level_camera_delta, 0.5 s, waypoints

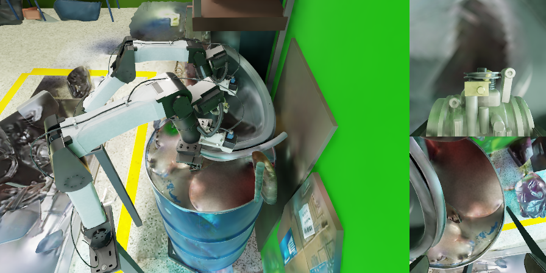R -10 568 414, 25 97 6, -24 12 -96, 91. L 53 701 763, 36 91 -20, -38 -6 -92, 77. Camera 858, 0 77 64, 100 0 0

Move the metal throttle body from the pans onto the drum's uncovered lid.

R500500500500500500501 L434429461501493490489
